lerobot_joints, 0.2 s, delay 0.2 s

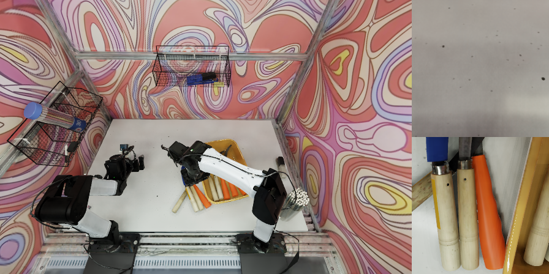R joints 55 100 92 -76 6 30, 211 -32 179, 15 2 -99, 41 -91 5, 31. L joints -1 89 22 41 -3 -1, 383 307 85, 89 4 -45, 4 -100 0, 93. Camera -139 -72 883, 64 0 -77, 0 -100 0
{"right_j1.pos": 55.0, "right_j2.pos": 100.3, "right_j3.pos": 92.2, "right_j4.pos": -76.1, "right_j5.pos": 6.4, "right_j6.pos": 30.0, "right_grip.pos": 33, "left_j1.pos": -1.1, "left_j2.pos": 89.5, "left_j3.pos": 21.8, "left_j4.pos": 41.3, "left_j5.pos": -3.3, "left_j6.pos": -0.7, "left_grip.pos": 100}

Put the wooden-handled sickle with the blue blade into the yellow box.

{"right_j1.pos": 58.6, "right_j2.pos": 102.1, "right_j3.pos": 94.9, "right_j4.pos": -76.1, "right_j5.pos": 4.8, "right_j6.pos": 33.8, "right_grip.pos": 35, "left_j1.pos": -1.1, "left_j2.pos": 89.5, "left_j3.pos": 21.8, "left_j4.pos": 41.3, "left_j5.pos": -3.3, "left_j6.pos": -0.7, "left_grip.pos": 100}
